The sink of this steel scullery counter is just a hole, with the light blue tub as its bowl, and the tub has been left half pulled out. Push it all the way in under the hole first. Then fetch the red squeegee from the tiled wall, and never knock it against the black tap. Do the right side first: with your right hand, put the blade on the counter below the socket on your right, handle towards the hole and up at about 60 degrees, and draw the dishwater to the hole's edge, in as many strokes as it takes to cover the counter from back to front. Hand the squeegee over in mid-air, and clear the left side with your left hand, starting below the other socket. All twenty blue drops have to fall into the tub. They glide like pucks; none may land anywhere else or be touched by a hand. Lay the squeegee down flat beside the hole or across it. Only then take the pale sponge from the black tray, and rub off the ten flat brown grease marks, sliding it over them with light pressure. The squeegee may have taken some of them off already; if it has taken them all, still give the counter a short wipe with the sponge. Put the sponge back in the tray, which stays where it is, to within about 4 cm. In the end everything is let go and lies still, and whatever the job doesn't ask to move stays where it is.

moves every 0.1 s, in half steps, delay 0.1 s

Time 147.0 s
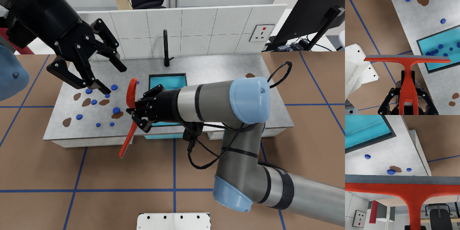C561 R471594309419551528467501406019 L472569309550585481534500594066

L545586481
L531556486
L516532492
L508516494
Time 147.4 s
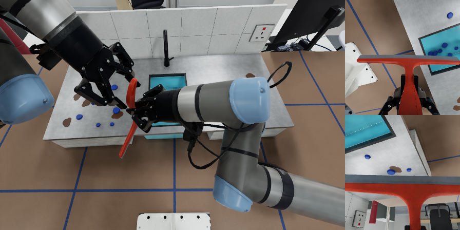C561 R471594309419551528467501405019 L478580307550585481535500594066

L503508498
L502504499
hold
hold
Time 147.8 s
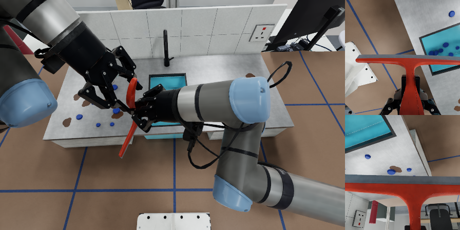C561 R471594309419551528467501406019 L478581306550584481535500594066

hold
L498500501500500500460
L498500501500500500460
L498500501500500500460
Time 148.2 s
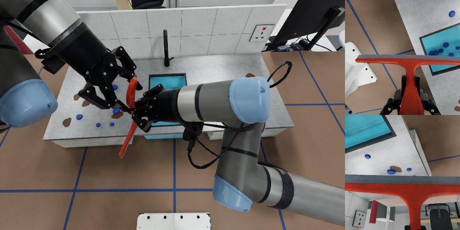C561 R471594309419551528467501406019 L478581306550584481534501594066

hold
L500498500500500500460
L500498500500500500461
L500498500500500500465
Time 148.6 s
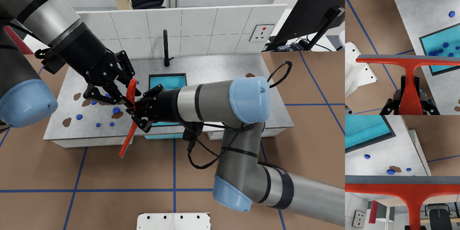C561 R471594309419551528468500405019 L478581306550584481534501594035

L500498500500500500465
L500498500500500500465
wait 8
R501500502502500499540
R501500502502500499540
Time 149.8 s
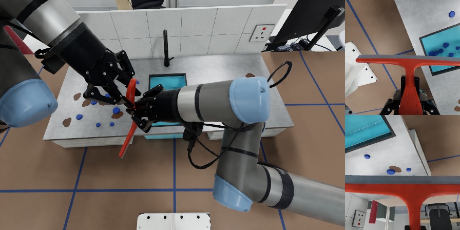C561 R471594309419551528467500405019 L478581306550584481534501594035

R501500502502500499540
R501500502500500500540
R500500500500500500540
R500500500500500500525
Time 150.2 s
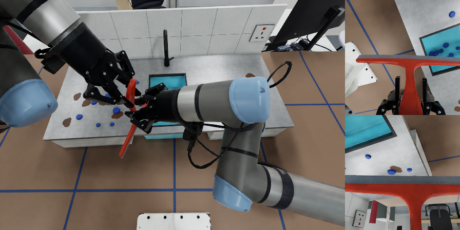C561 R471594309419551528467501405048 L478581306550584481534501594035

R500500500500500500510
R500500500500500500506
hold
hold
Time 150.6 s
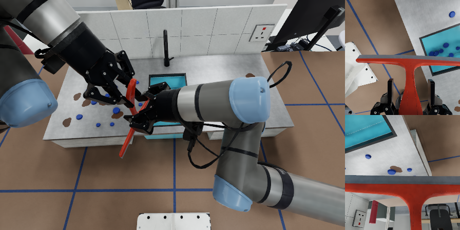C561 R471594309419551528467501405065 L478581306550584481534501594035

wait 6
R509494496
R519488492
R529482490
R535480488
R540476487
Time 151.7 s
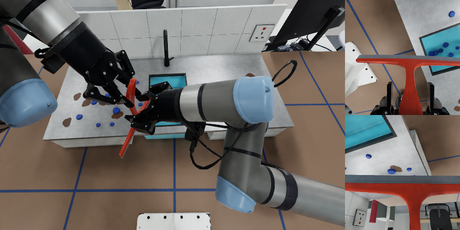C561 R473593308419551528467501405065 L478581306550584481534501594035

R541476486
R541476486
R541476486
R541476486
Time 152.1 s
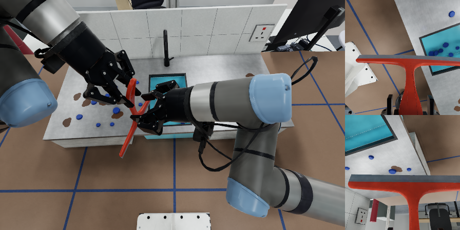C561 R478590307419551528467501405065 L478581306550584481534501594035

R541476486
R541476486
R541476486
R541476486
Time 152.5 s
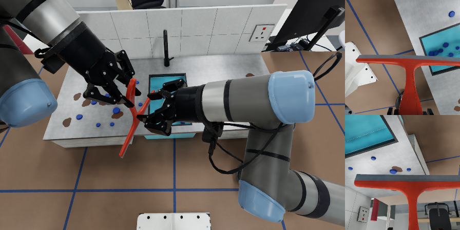C561 R482587305419551528467501405065 L478581306550584481534501594035

R541476486
R541476486
R540476485
R531482489
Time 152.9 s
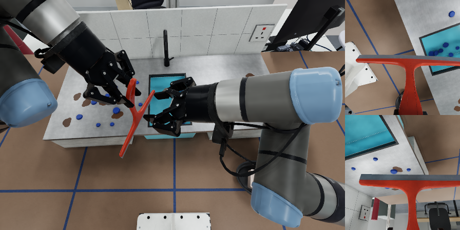C561 R487584304419551528467501405065 L478581306550584481534501594035

R522488493
R514494495
R508498497
hold
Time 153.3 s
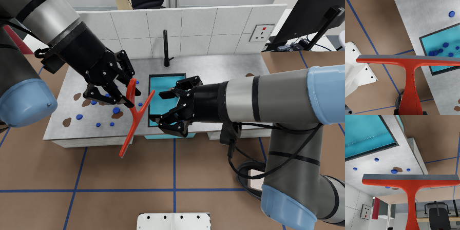C561 R490582302419551528467501405065 L478581306550584481534500594035

hold
hold
hold
hold
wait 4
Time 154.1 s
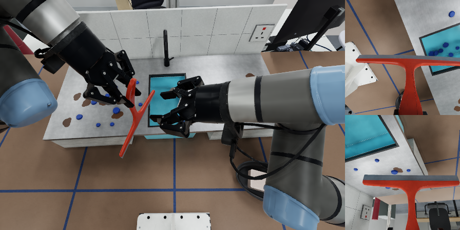C561 R491582302419552529467501406065 L478581306550584481534501594035

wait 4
L488510518501500502490
L457530568506496508490
L405556637511494519490
L338580710516490530490
L352570685514490527490
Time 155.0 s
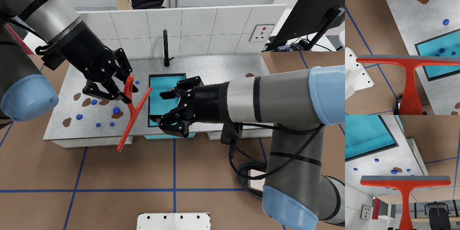C561 R491582302419551528467501405065 L474584314548586483533500594035

L296578719514488534490
L340556662510490525490
L281558690509488530490
L328542641506492523490
